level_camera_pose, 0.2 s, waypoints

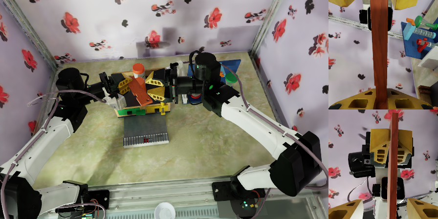R -54 495 388, -100 8 4, 7 97 -22, 38. L -128 522 434, 89 9 45, 5 96 -29, 7. Camera 841, -2 85 52, 100 2 0
R486624347400508504507597478038 L468631358589509545505596471007

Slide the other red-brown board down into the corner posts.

R487624347400509504508597478039 L468627357589505545506597478000
